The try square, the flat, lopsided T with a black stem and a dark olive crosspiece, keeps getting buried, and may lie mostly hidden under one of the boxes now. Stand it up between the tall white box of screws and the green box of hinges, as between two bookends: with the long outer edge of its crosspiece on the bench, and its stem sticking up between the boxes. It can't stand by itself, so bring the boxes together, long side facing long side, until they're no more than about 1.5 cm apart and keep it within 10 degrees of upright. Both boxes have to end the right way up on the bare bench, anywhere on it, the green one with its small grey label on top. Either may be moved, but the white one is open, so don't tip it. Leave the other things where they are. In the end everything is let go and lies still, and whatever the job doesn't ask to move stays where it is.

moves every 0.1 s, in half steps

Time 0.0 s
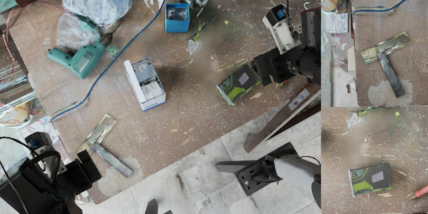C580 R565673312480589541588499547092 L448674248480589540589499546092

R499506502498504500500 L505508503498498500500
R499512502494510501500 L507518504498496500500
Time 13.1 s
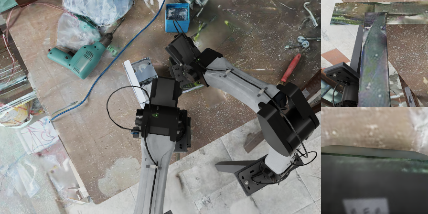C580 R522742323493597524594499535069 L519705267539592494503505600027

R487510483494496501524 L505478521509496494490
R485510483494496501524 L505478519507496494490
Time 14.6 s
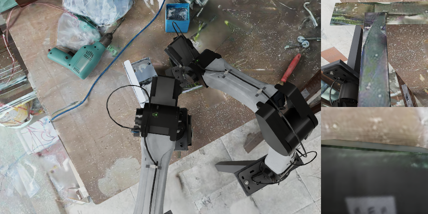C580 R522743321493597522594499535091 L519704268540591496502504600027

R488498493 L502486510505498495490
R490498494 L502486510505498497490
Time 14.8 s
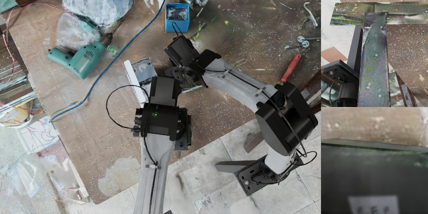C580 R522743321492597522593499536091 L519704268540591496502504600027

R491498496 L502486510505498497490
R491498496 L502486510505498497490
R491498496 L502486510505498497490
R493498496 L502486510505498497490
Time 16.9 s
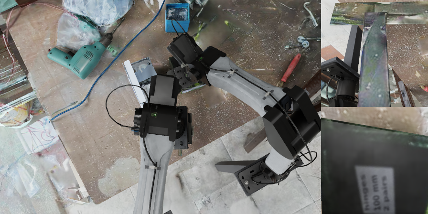C580 R524737320491598519590500543091 L519702269542591498501502600027

R524434529510454514500 L497496521500490498490
R527450524508448515500 L493498545499480496490
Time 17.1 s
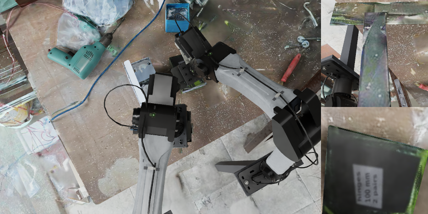C580 R525733322485597518585503552091 L519700271543590501498499600027

R530462521509444512500 L492504564496470493490
R531474515507442513493 L485512578494466491490
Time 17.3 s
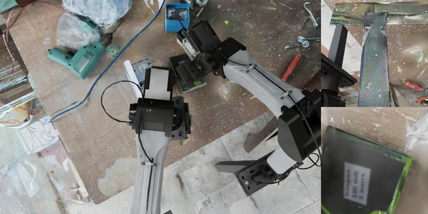C580 R528732324480596518578504562090 L518699278544590506490498599027

R527484510507440511493 L481516579491464490490
R518486506506454509500 L489514554492476492490
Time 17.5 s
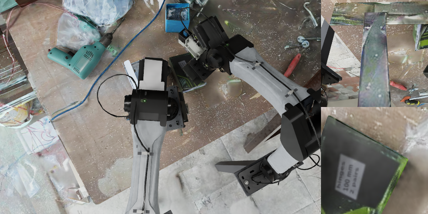C580 R530732325476596515569506572085 L516700284545589510481498598027

R518488506507454511494 L485516553494478491490
R520490507507450513494 L482516560495480489490
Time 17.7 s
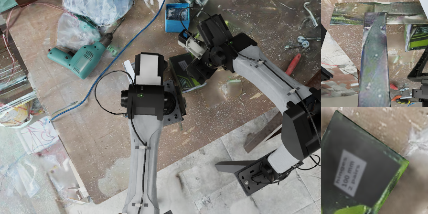C580 R531732326473595513561506579081 L515699288546588513476498597027

R528492511505446513492 L469522572497480488490
R528494511507442513494 L462528570497482486490
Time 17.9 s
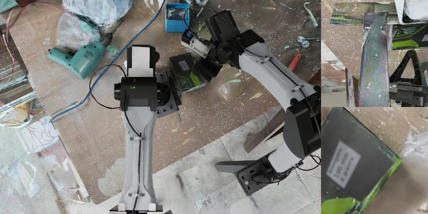C580 R534731327468594511551507586076 L512700295548586517470498595027

R523500509505438513493 L463532563497486486490
R518506508503438514500 L465530558497490488490
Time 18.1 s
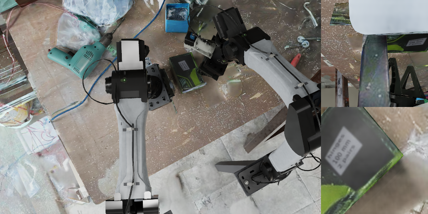C580 R536733327465594506538508592071 L507702300549585520465499594027

R509512510505438513500 L472532553498494490490
R501508512508438516500 L479534547497498495490
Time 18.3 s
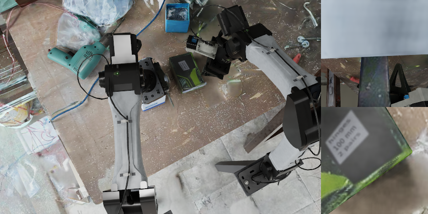C580 R537735327463593501524509597070 L505703305550584522463498593027

R498510509508438516500 L485536537
R498512509508438516500 L487538530494502500490
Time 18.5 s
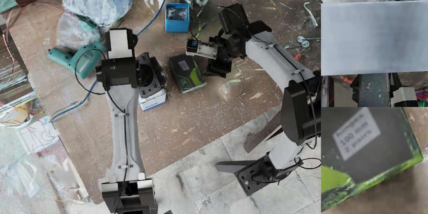C580 R537737327460592496509509599070 L503704309550583523462498592027

R496516509509440518500 L492540517494504500490
R494516508509444518500 L494540508494504500490
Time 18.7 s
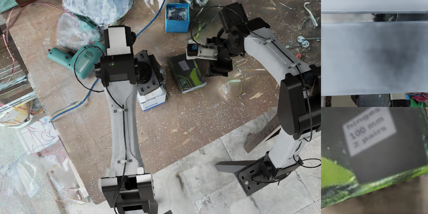C580 R537740327458590490494508600070 L502706310550583522461499592027

R494508508508458515500 L498534499494504500490
R494502508507466513500 L500532498496506499490
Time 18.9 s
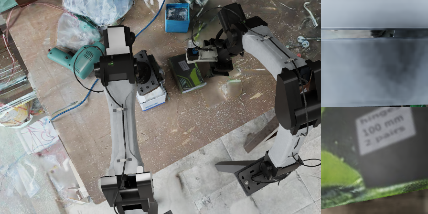C580 R537742327458590487483507598070 L502706311550584522461499592027

R494500508507472511500 L501532498496506499490
R494502508505476511500 L501532496494506500490
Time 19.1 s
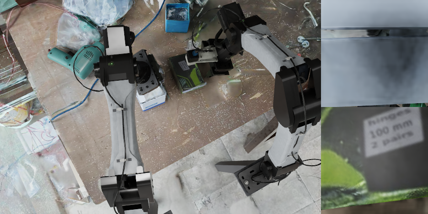C580 R536743327457589485476505597070 L501706311550583523461498592027

R493506506502478510500 L502534493493504498490
R493502506502482508500 L502534493491504498490
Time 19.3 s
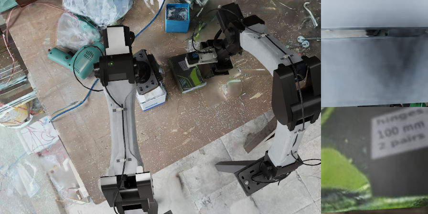C580 R536744327457589483471504595070 L501706311550583523461497592027

R493500506502484508500 L502536491491504498490
R493500506502484508500 L504534491491504498490
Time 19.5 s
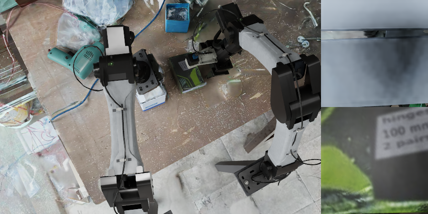C580 R536745327457588482467503594070 L501706311550583524461497592027

R496498507500488508500 L504534491491504498490
R498496507500494506500 L503534489491504498490
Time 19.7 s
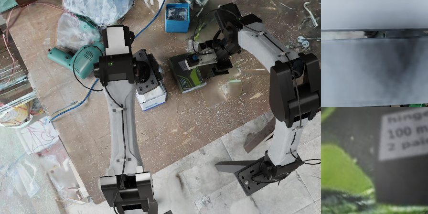C580 R536746327457588481464503593070 L501706311550583524461497592027

R498492507500498506500 L503534489491504498490
R498488509 L503534489491504498490
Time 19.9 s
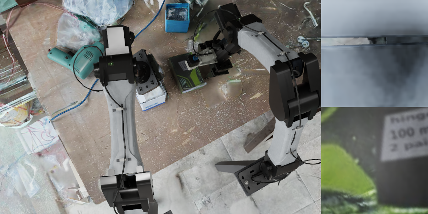C580 R536746326457588480463503593070 L501707311550583523461498592027

R498490509 L504532491491504498490
R500490508 L504532491491504498490
R500490508 L504530491491504498490
R500490508 L504530491491504498490
R500490508 L504530491491504498490
